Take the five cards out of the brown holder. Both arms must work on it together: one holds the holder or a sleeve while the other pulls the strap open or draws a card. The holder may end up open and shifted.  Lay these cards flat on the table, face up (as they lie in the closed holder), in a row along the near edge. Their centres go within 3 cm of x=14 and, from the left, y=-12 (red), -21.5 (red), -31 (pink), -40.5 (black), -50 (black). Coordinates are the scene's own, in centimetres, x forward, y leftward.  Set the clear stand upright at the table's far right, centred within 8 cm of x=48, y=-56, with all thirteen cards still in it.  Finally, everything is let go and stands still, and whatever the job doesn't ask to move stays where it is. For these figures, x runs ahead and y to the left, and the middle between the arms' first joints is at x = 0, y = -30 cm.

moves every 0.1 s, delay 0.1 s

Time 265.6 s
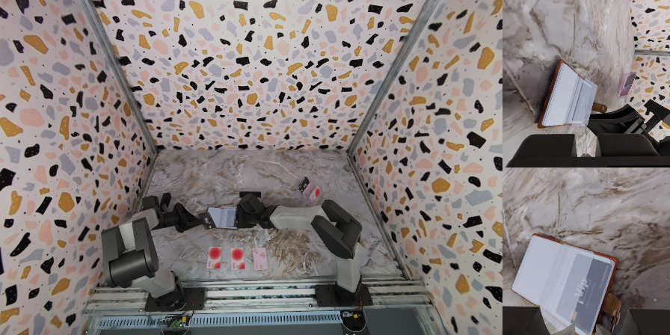C549 R488719351448576540585543530024 L455701347575548546541412525000

R473428514511495510500
R482418522512497512500
R492405531513497510500
R499391538515496509500
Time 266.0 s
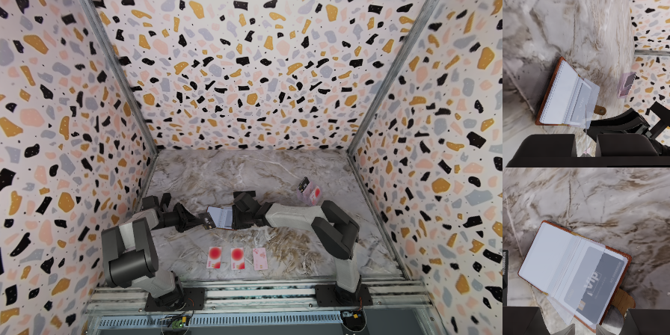C549 R487716349452580536587537533024 L455701347575548546541412525000

R504379549518496509500 L507502492499502501500
R508377552520495509500 L514502483499505501500
R513391546519494508500 L526502470498509502500
R518409539517493507500 L538503457498512503500
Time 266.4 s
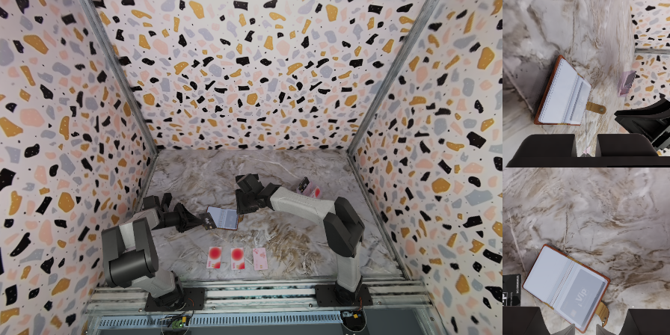C549 R493700361456581539588530536024 L456701346576548544541412524000

R517424530514494508500 L551504450498515503500
R512430526514495511500 L557507450497516504500
R499430521515496514500 L561509460497515505500
R488429519516497516500 L561510472498512506500
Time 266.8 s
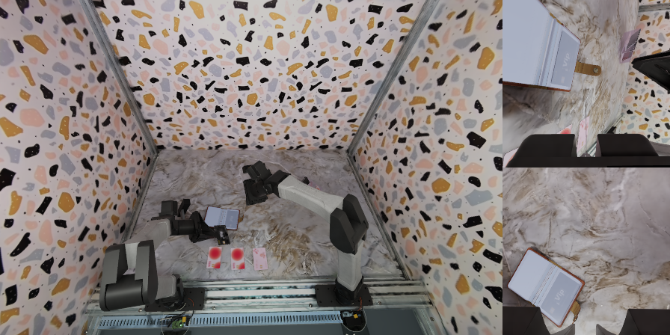C549 R503696366461585536589524539024 L474700330584549526546413514000

R482427518518497517500 L562510484499510506500
R480426519518498518500 L564510491501508505500
R479426520519498519500 L566512497501506504500
R479426520519499519500 L568514501501505504500
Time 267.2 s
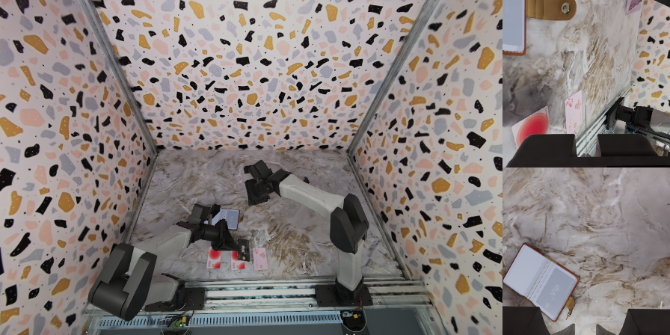C549 R505696366462586534589524540024 L495703319585553503553415505000

R480430520518499518500 L568512509503500502500
R483442518516499515500 L570508516507495499500
R486461515512500512500 L563508519507491498500
R490482511507500507500 L558508519506490497500
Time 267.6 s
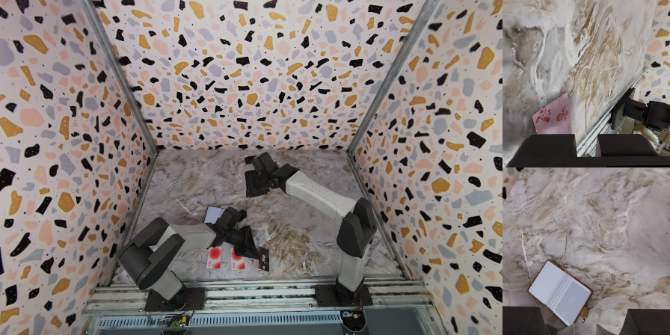C549 R501680369452577542585529544024 L515709314582557493558418501000

R494497508503500503500 L548506520506490497500
R496503505 L541504519505491497500
R498505504 L531502517505492497500
R499506503 L524501515504493497500
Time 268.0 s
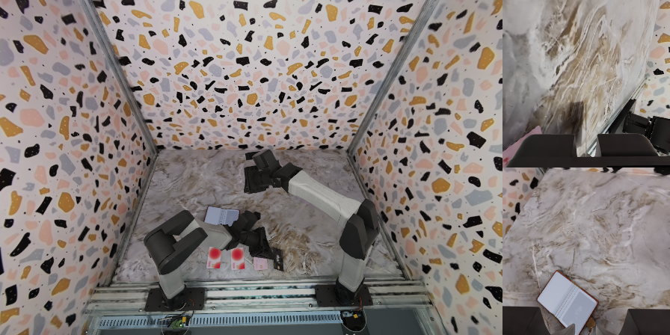C549 R499676371448572546583531546024 L530714316582558497558418501000

R500507502 L515499512503494497500
R501507501 L510498510503495498500
R501507500 L507497508503495498500
R501507500 L507497508503496498500
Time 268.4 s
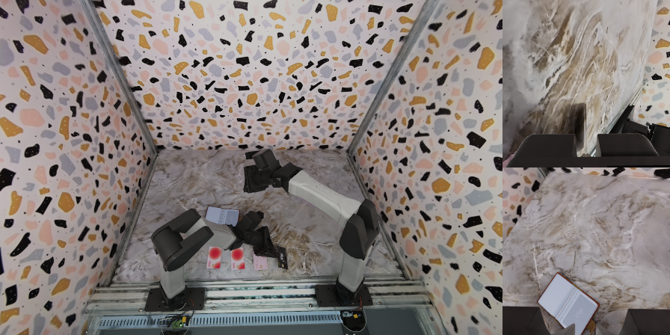C549 R499676371448571547583531546024 L532714318582557499557418501000

R501507500 L506497507502496498500
R501507500 L506498506502496498500
R501505499 L505498505502497499500
R501502499 L503500503
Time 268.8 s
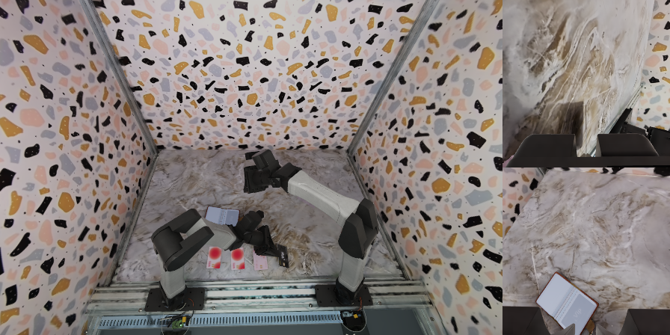C549 R499677371448572546584531545024 L534713319583556502556417501000

L501500502
hold
hold
hold
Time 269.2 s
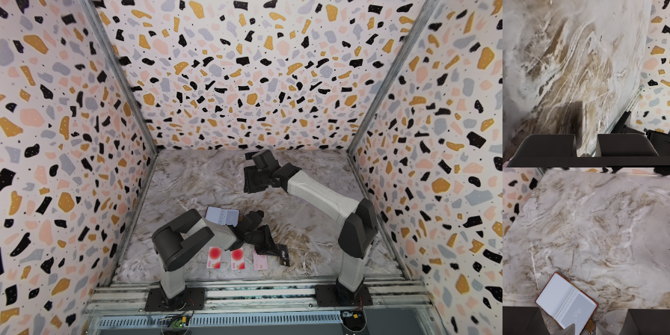C549 R499677371448572546584531545024 L534713319583556503556417501000

hold
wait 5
R500501499500500500518 L499501499500500500522
R500501499500500500518 L499502499500500500522
R500501499500500500509 L498504499500500500518
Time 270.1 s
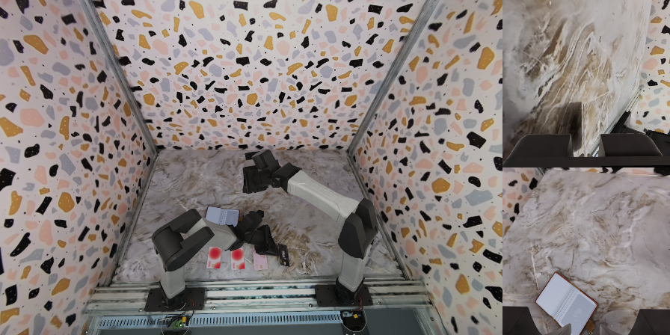C549 R499677371448572546584531545044 L534713320583556503556417501023

L496507499
L490507499
L483506499
L474503496
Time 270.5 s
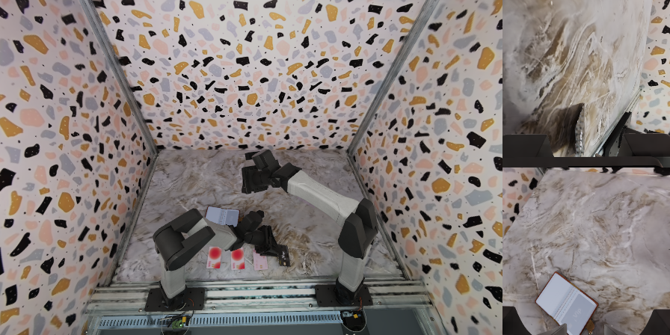C549 R499677371448572546584531545042 L534714320583556504556417501022

L465500495
L456485495500500499500
L450470495501498498500
L439463496500496498500
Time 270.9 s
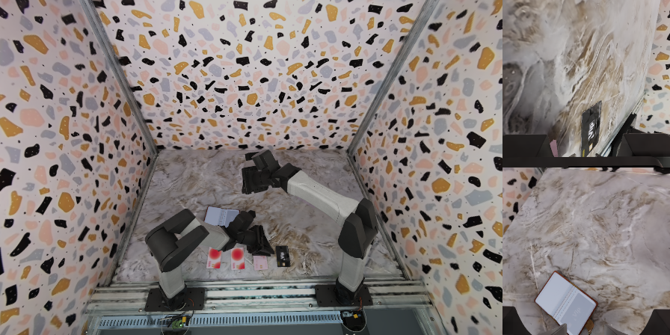C549 R500678371449573546584531545042 L524714321582557507557418504022

L430465494499494499500
L423476493496494502500
L420485489493494503500
R498506496502489496500 L420494489491496504500
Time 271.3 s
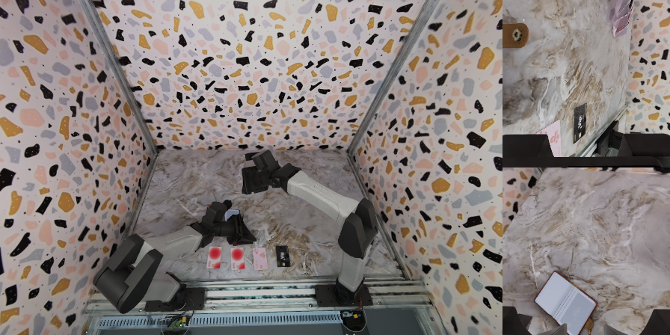C549 R500678371449573546584531545042 L501697330582551525552414506022

R496514492504478493500 L421500487490497503500
R494522488505469489500 L429501487490499501500
R493530486505463486500 L438494490494500499500
R493535485504461484500 L452491491497503497500
